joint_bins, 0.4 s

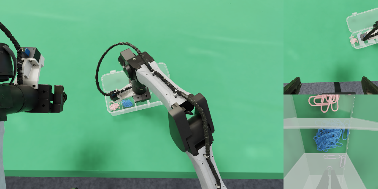R joints 33 139 122 -72 0 -73, 397 24 30, 0 0 -100, 96 27 0, 7. L joints 12 76 98 -84 6 12, 272 269 301, 46 -1 -89, -2 -100 0, 93. Camera 49 13 779, 44 0 -90, 1 -100 0

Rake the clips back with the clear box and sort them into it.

129 128 127 128 128 129 6 128 128 128 128 128 128 255
